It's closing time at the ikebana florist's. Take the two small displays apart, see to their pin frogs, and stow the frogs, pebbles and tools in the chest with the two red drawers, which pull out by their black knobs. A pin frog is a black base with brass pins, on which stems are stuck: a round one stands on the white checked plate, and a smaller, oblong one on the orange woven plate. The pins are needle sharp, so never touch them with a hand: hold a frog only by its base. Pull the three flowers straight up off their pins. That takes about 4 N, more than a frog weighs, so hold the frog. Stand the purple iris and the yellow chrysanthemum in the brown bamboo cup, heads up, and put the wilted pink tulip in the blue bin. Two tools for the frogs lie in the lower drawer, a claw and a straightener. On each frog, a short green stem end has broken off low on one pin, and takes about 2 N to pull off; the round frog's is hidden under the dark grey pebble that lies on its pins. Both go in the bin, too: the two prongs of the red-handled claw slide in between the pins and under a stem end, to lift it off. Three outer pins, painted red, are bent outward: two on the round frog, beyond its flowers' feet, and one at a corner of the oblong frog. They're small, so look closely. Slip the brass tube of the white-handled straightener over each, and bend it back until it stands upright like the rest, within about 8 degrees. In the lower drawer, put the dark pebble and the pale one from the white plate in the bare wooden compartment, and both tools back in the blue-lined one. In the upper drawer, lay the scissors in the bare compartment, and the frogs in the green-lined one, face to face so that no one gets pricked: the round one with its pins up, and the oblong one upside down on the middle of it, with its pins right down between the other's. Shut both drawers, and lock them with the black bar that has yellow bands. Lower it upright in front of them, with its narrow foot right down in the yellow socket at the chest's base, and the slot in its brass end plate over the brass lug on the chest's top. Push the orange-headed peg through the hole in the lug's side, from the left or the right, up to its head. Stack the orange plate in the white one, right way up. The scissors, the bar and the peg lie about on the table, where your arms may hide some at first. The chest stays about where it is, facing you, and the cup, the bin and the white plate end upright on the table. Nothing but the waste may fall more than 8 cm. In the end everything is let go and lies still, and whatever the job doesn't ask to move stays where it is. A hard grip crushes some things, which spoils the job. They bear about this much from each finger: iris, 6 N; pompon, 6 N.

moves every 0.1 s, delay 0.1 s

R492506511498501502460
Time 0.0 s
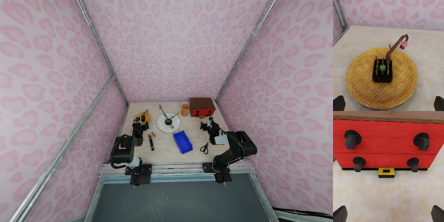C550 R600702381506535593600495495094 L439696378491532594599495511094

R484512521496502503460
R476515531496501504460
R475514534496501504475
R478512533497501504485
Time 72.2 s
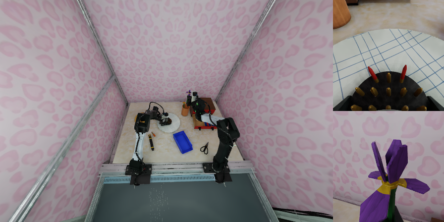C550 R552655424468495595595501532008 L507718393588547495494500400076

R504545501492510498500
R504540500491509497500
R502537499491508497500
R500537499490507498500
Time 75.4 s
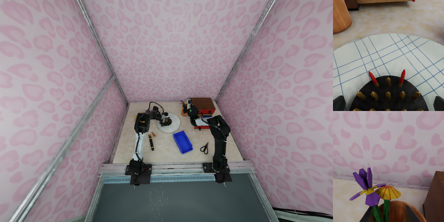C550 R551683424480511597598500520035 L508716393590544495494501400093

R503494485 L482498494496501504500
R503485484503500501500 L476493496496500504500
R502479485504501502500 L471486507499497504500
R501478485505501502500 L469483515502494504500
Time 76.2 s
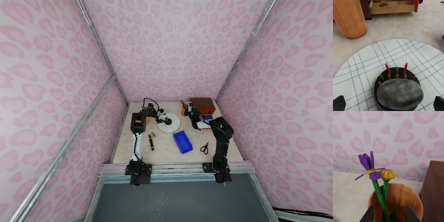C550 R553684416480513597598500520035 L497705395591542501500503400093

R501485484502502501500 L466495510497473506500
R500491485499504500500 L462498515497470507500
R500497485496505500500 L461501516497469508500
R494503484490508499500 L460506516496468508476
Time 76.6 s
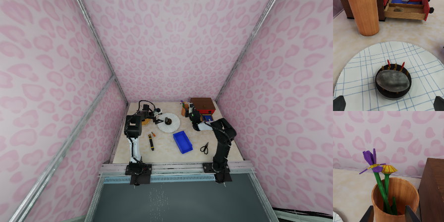C550 R553683411481514597598500519035 L489698392589542518521499402093

R488508482486509498500 L459507516496467508476
R478508480483511499517 L458509516496466508487
R473503481483513500517 L457510516496465508500
R470500482484513501509 L459511517497467508500
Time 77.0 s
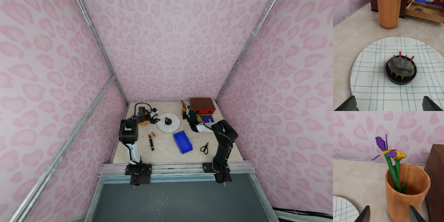C550 R546686405486526596599501514047 L480695391581544538544495411069

R471502481484513500500 L461511518497470507500
R473506480484513499500 L463512518498472507500
R485508484487511498500 L469513517498477507500
R484511487488508497500 L465513514498474507500
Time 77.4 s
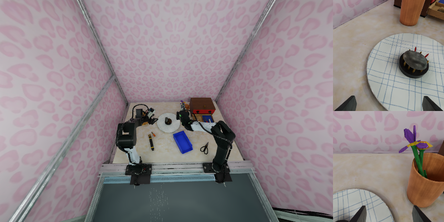C550 R533683400491536593600507507051 L473694391571547553562494422069

R481518489487505495500 L459512513498470507500
R471516490488503494500 L453513512498466507500
R463513488489501494500 L449511513498464507500
R465518484486503494500 L452511515499466507500
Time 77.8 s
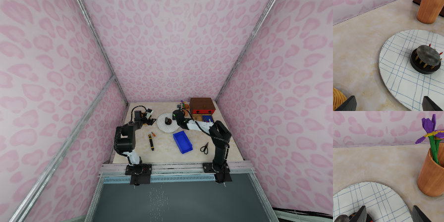C550 R523684397493544589600507504051 L467695390559550564576492436069

R470525481484507494500 L454511514499468507500
R474532479481509493500 L457511513499470507500
R487530481484508492500 L463510513500475506500
R489531481485508491500 L462509512500476506500
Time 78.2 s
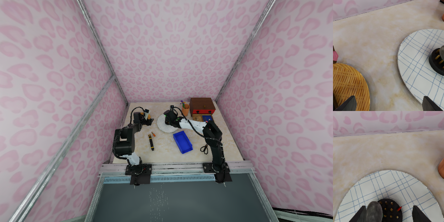C550 R508687393493555583600509502051 L459697390544553573588492453069

R488531481485508491500 L461510511501475506500
R479530482485508492500 L459510509501473506500
R486526482487506492500 L464508509501477506500
R501520483490505491500 L459509509501473506500
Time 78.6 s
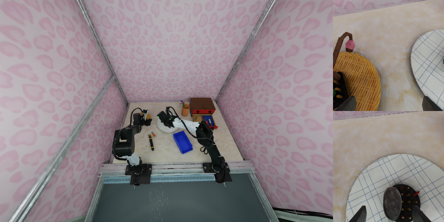C550 R499694390497564576600508496051 L454698390533554577594492466069

R513514488493504491500 L455510508501471507500
R513509493496503493500 L459510507501473507500
R510506496497502494500 L460511506501473507500
R509505497498501494500 L461510506501474506500
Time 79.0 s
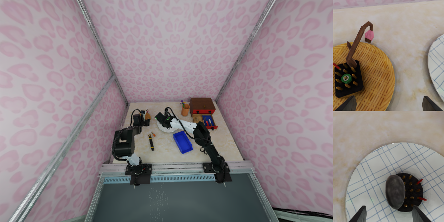C550 R498697387501568573600506493051 L448701389519556581598493481069

R509505497498501494500 L463511505501475506500
R507504498499501494500 L468510505501479506500
R506503499499501495500 L471511505500481506500
R504502500500501497500 L472513504500482506500
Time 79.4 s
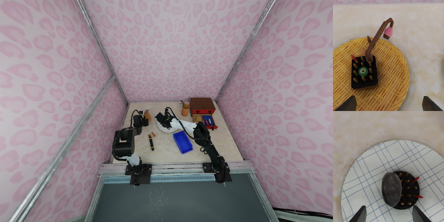C550 R500698386503570572600503493051 L443702389508556582600494495069

R503502500 L473515503499483506500
L474517502498484506500
L474519501498484506500
L476519501498485506500
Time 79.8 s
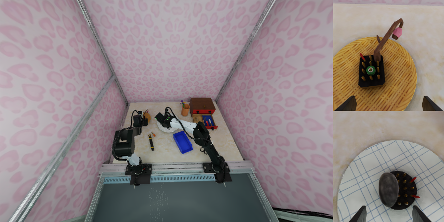C550 R500698386505570572600501492051 L441702389502556583600494501069

L478517501498487506500
L480515502498488506500
L481513502499489506500
L482513503499490506500
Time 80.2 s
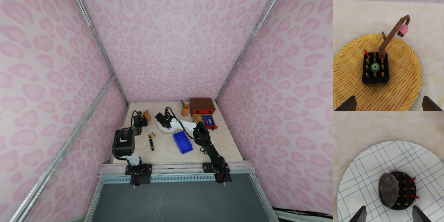C550 R501698386505569572600501492051 L440703389499557582600494505069

L483513503499490506500
L484511501498491505500
L486505501500492505500
L489500501501494504500
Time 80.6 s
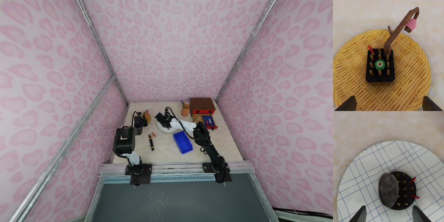C550 R501698386505569572600501492051 L438707389495558581600497509069

L492500501500496503500
L495501499499497502500
L498502499
hold
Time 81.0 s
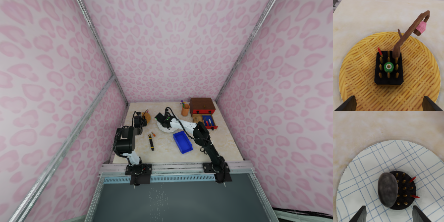C550 R501698386506570572600500492051 L435706390489557582599500514069

L501502499
hold
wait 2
R498507510501497501500 L498506509501501499500
R496513519502494502500 L496511518502500499500
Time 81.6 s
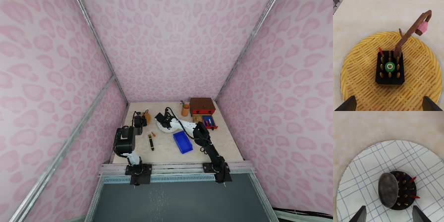C550 R500698386505569572600501492051 L435707390488557581599500514069

R495513517501494501500 L496508519503500499500
R498514517500495501500 L497501523505500500500
R498511514500495501500 L496495525507500500500
R497509510499495501500 L496496525507500500500
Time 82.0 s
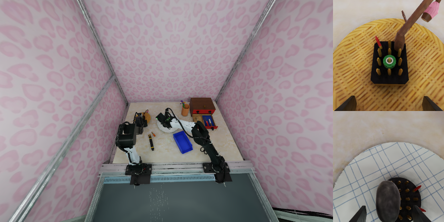C550 R501703391504568573600500494051 L435714392488561579599500514069

R498510509499496501500 L497499521505501500500
R499510509498497501500 L497498517505501500500
R499509508 L497495517505501500500
R499507506 L496493515505500500500
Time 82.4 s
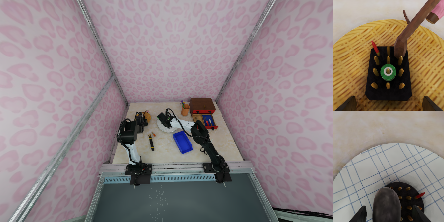C550 R502706393503568573600500496051 L434718396488560579599500514069

R497502504 L496494514505500500500
R496499503 L496495513505500500500
R496499502 L496497513504500500500
R496499502 L496497512503500500500
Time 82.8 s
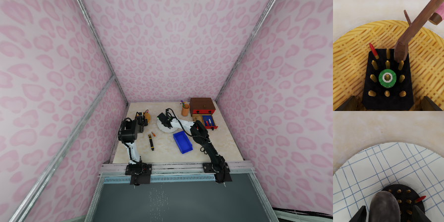C550 R502708394503569573600500496051 L434719398488560579599500514069

R496499501 L497497509
R497499501 L497497506
R498498501 L497497505
R498498501 L497497505
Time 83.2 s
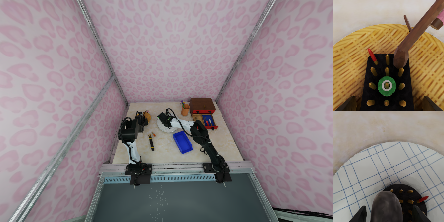C550 R501708394501569572600500498051 L434719399488559580599500514069

R499498501500500500475 L497497505
R499497501501501500475 L497497504
R499497501501501500487 L498497503
R500497501501501500495 L499497502
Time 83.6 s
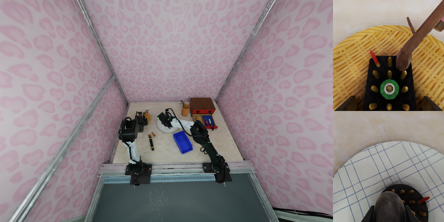C550 R501708394501570572600501498032 L433719400488559580599500515069

R500497501501501500495 L500497502
R500497500500501500495 L500497502
R500497500500501500505 L500497502501501500467
R501498500 L501498501501501500467
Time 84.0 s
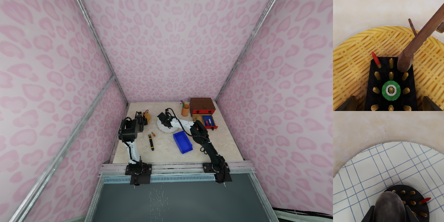C550 R501708395501570572600501498032 L433719400488558580599500515061

L501498501501501500483
L500499501501500500489
L500499501501500500489
L500499501501500500489
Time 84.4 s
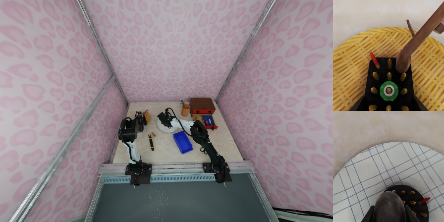C550 R501708395501570571600501498032 L433719400489558580599499514048

hold
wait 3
R500494499500499499500 L500496497498500500490
R500489498 L499494493495499500490
R508481498499498500500 L507482490496499500490
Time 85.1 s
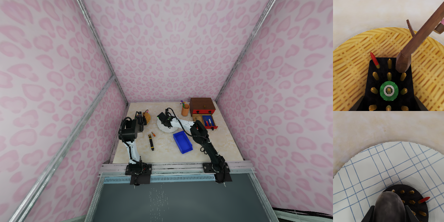C550 R501708394501570571600500498032 L433719400489558581599499514048

R515474499498497501500 L514469486497499500490
R517471499498497502500 L516465487
R527470497498496503500 L525468484502499500490
R534472496497496503500 L530479477
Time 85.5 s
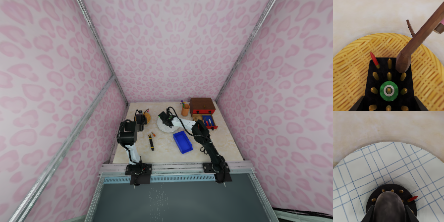C550 R506706394503572570600499497032 L437711399490559580599500513048

R538477493496495503500 L534488471
R537479496496495504500 L535489471499497500490
R536481495496494504500 L532485473501496500490
R536482495496494504500 L530485473501496501490
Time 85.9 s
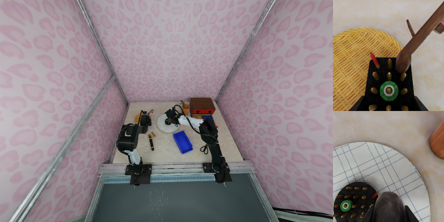C550 R520702393504575566600497497032 L450709392493560580600500509048

R521484496498494504500 L517488480501495501490
R521486496498494505500 L517490479501495501490
R524488495498493505500 L520491477500495501490
R532490491496493504500 L526491472500495501490
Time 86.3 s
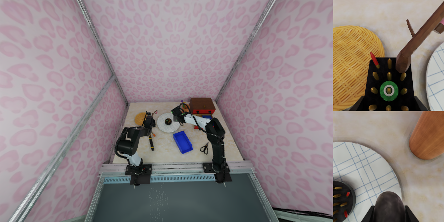C550 R532700392504578562600497498032 L460706387493559580600500508048

R523487496498495504500 L520490478501496500490
R522486497499494505500 L517491478501495501490
R524490494498493504500 L516493477500494501490
R532494491496493503500 L523492473500495502490
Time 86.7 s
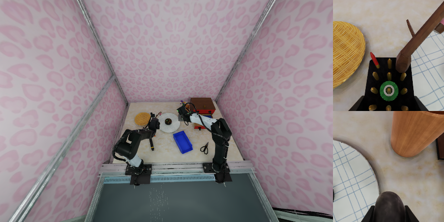C550 R543699392503581559600497499032 L470705381496559581600499506048

R524491495498494504500 L517493478500496501490
R524491496498494504500 L511491483501496501490
R525494493498493504500 L507490487502496501490
R531496491497493504500 L512488487503497501490
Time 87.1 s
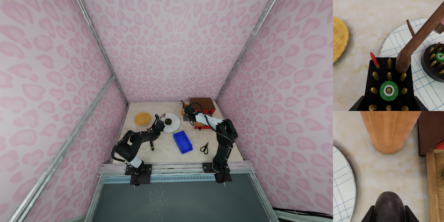C550 R554699391503583556600497499032 L480705375498560580600499503048

R537496492497494503500 L518487487503500501490
R536496494497494504500 L519486488503500500490
R534498493497493504500 L518484490503499500490
R520498493498493504500 L511483494504498500490
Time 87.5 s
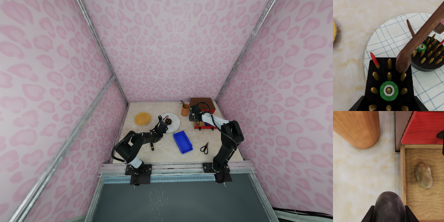C550 R569700390503586552600497498032 L487705371501560580600499499048

R518499493498493503500 L515488491504498500490
R519498495499494503500 L520494486503498501490
R525499495499495504500 L529499481503499501490
R520498495500496504500 L520499487502497501490
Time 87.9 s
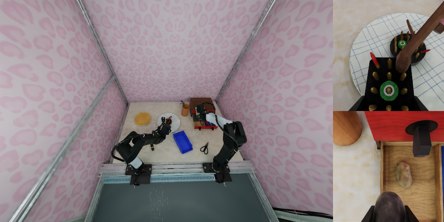C550 R578701390503587549600497499032 L496704368506559581600498494048

R516502497502496504500 L504499494502495502490
R512505500503496504500 L493495501502493502490
R507504501503496504500 L490493503503493502490
R503506503504497504500 L491493502502494502490
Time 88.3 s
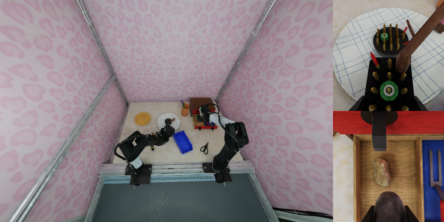C550 R587704389504588547600497497032 L501705364508559580600498492048

R496510503504496504500 L492494502502494502490
R493515500503495504500 L493494501502495502490
R493514500502496503500 L495495501502497502490
R493513500501496503500 L497497500
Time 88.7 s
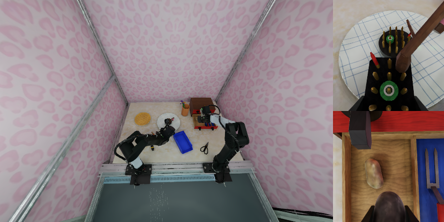C550 R589707389504587549600498496032 L499704365504558582600499496048

R493513500500496503500 L499498500
R494513498499496503500 L500498500
R494514496499496503500 L501498500
R494514495498496503500 L501498500
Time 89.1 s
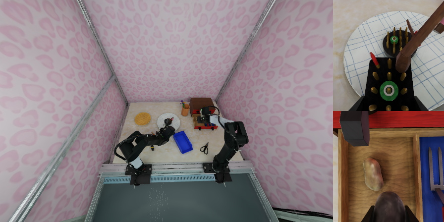C550 R589709389504587548600498496032 L498704365501557582600501498048

R494513495499496503500 L501498500
R494510497499496503500 L501498500
R494508498500496503500 L501498500
R493506499500496503500 L501498500
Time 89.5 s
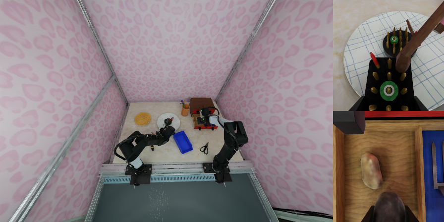C550 R589711388504588547600498496032 L498704365501557582600500498048

R494505499500496503500
R494506498500496503500
R494506498500496503500
R495505498500497503500
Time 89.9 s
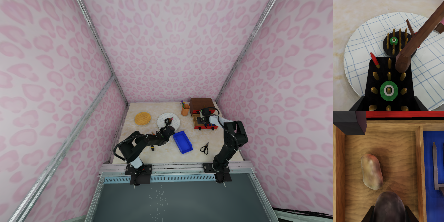C550 R589712388503588548600498497032 L498703365502557582600500498048

R496503499500498502500
R498500500
hold
hold
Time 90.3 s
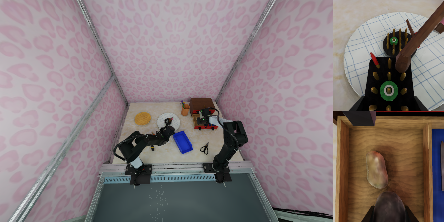C550 R587713388501588548600500499032 L498703365502557582600500498048

hold
hold
hold
R500500500500500500515
R500499500500500500515
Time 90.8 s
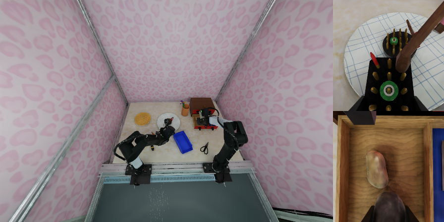C550 R587713388500588548600500499034 L498703365502557582600500498048

R500499500499500500511
hold
R499492493497501500500
R498485487495501500500
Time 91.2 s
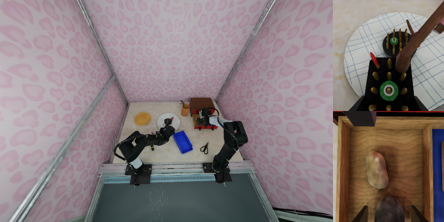C550 R587713388500588547600500499047 L498703365502557582600500498048

R492474487496502504500
R486462491499503507500
R471453495503506513500
R457452495503507518500
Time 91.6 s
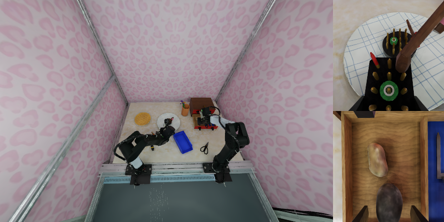C550 R587708385499590544600502497047 L498704365502557582600500498048

R442453494503507523481
R436452495503507525481
R441457496504507524489
R447461497504507523500
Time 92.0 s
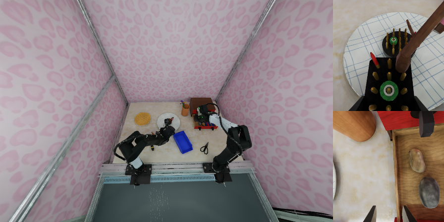C550 R571696384484586549597521493029 L499704365502557582600500498048

R453465497504507522500
R465470501504506517500
R462468503506505517500
R458465505508505518500
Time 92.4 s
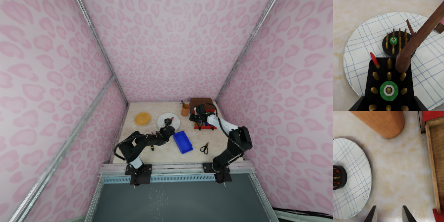C550 R558691382473583549592537488028 L499704365502557582600500498048

R451462505509505521500
R462465505509504517500
R462467504508504518500
R460469503508504519500
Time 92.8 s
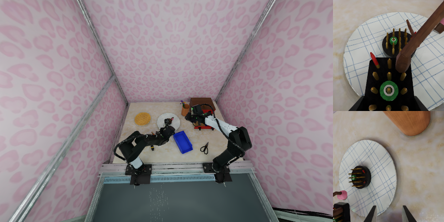C550 R547687382464577553586550486028 L499704365502557582600500498048

R453471500508503520500
R450477497508502521500
R451483496507503520500
R454485496506503519500
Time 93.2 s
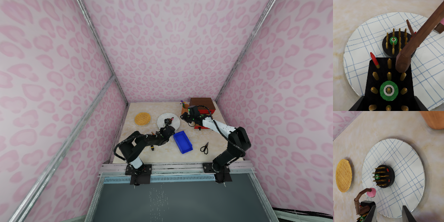C550 R534683381454568557576563486028 L499704365502557582600500498048

R466485500505503515500
R473492501504503512500
R479499501502503509500
R479504498502502507500
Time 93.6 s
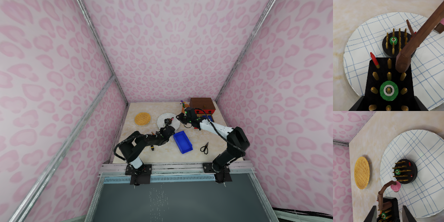C550 R524681379446560559567573488028 L499704365502557582600500498048

R480504497502501506500
R483501499502501505500
R486499500502502505500
R487499500502502504500
